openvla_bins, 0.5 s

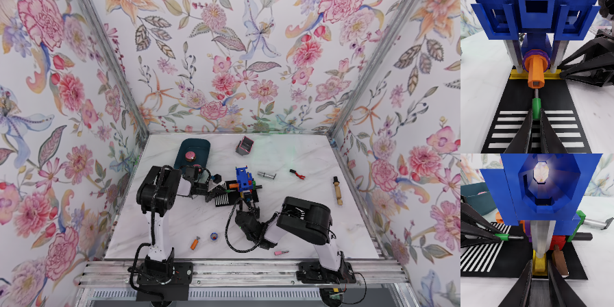R 67 220 923, -12 -53 84, 99 -11 8, 23. L -31 184 956, 91 17 39, 13 76 -63, 12. Camera 882, 1 -63 -77

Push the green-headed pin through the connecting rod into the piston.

128 128 129 128 128 128 62 128 128 128 128 128 128 0
